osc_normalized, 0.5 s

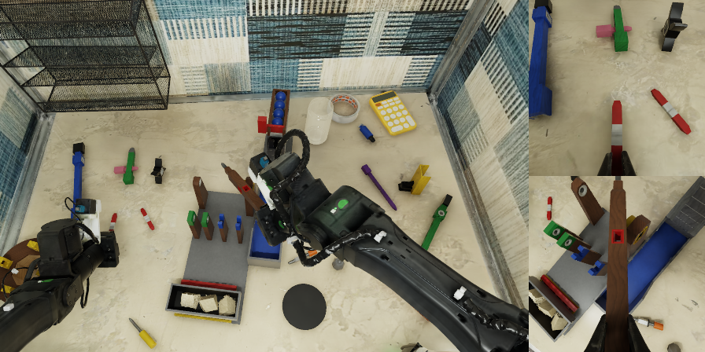R 291 -64 186, 39 35 -85, 50 -86 -12, 18. L 321 303 44, 69 -3 -72, -5 -100 0, 9. Camera 19 -46 827, 49 -2 -87, -5 -100 -1

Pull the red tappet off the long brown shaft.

[0.000, 0.000, 0.000, 0.000, 0.000, 0.000, 1.00, 0.026, -0.002, -0.063, 0.006, -0.038, 0.001, 1.00]
